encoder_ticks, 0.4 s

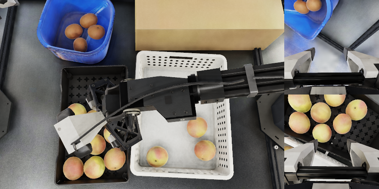R joints 3 25 -10 -1 60 -27, -31 70 130, -1 29 -96, 86 49 14, 60. L joints 61 -33 47 1 46 124, 246 324 182, 43 -25 -87, -34 85 -41, 61. Camera -127 -1 691, 28 -3 -96, -1 -100 2
2085,2327,1931,2041,2725,1735,60,2742,1671,2587,2063,2570,3463,61

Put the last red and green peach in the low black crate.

2132,2236,2076,2041,2712,1573,61,2742,1671,2587,2063,2570,3463,60
